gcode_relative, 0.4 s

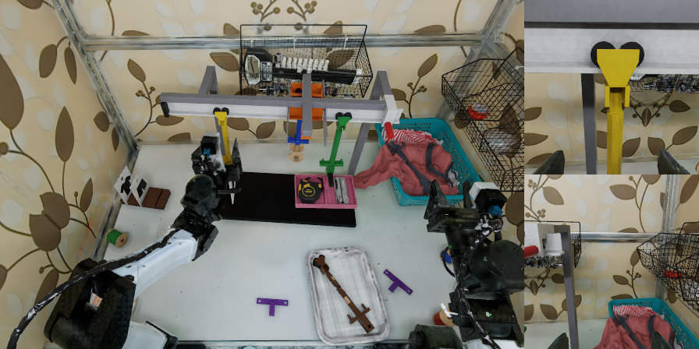R 259 -325 365, 98 -7 18, -7 -100 0, 58. L 423 160 336, 98 -8 16, -8 -100 1, 68. Camera -115 49 881, 62 2 -78, 0 -100 -2

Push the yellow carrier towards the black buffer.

T1 G91 G1 X0.0 Y0.0 Z0.0 A0.0 B0.0 C0.0 S57.4
T2 G91 G1 X23.7 Y-2.2 Z0.2 A0.0 B0.0 C0.0 S67.8
